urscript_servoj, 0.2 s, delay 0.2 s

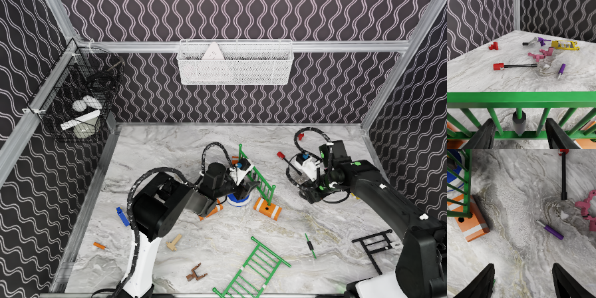R joints 12 85 63 -46 -8 -21, 326 -218 127, 35 20 -92, 55 -83 3, 63. L joints -32 122 56 49 27 7, 403 -41 79, 48 -83 -28, -86 -50 0, 56. Camera -125 56 891, 63 1 -78, 0 -100 -1
servoj([0.2032, 1.4808, 1.0969, -0.7976, -0.1310, -0.3714]) # right
rq_move(84) # right
servoj([-0.5610, 2.1263, 0.9688, 0.8503, 0.4633, 0.1286]) # left
rq_move(102) # left

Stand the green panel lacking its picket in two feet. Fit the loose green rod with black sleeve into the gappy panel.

rq_move(81) # right
servoj([-0.5610, 2.1263, 0.9688, 0.8649, 0.4658, 0.1286]) # left
rq_move(101) # left
